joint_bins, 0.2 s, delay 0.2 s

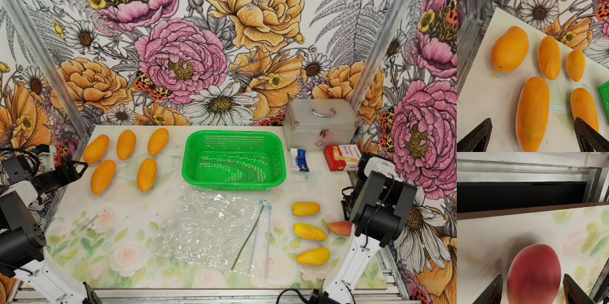R joints -28 121 89 -78 9 63, 263 -477 34, -36 3 -93, -93 0 36, 65. L joints 35 106 68 -9 43 1, 438 470 122, 80 -27 -53, 2 -87 49, 89. Camera -136 -47 878, 65 -2 -76, -1 -100 1

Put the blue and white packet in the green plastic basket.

134 107 118 137 133 112 174 128 128 128 128 128 128 235
